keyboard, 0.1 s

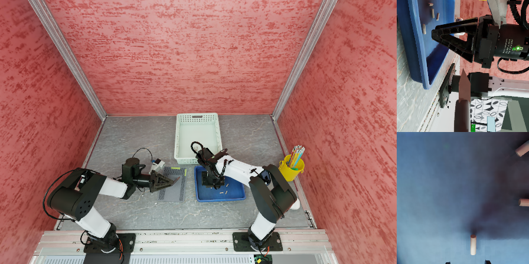R 62 851 371, -5 100 6, 100 5 1, 24. L -126 786 350, 99 14 -5, 14 -99 2, 10. Camera 888, 0 77 64, 100 0 0

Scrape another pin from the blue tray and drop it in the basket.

L> x10
